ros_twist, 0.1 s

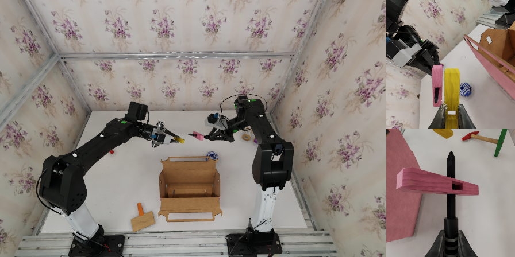R 381 -149 210, -2 77 -64, 100 6 4, 16. L 330 -2 264, -6 -94 -32, -73 26 -64, 15. Camera -141 -57 885, 65 -1 -76, -1 -100 1

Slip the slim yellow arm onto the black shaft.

right_twist: {linear: {x: 0.000, y: 0.000, z: 0.000}, angular: {x: 0.00, y: 0.00, z: 0.00}}
right_gripper: {position: 0.000}
left_twist: {linear: {x: 0.041, y: -0.032, z: -0.016}, angular: {x: -0.13, y: 0.01, z: -0.09}}
left_gripper: {position: 0.000}
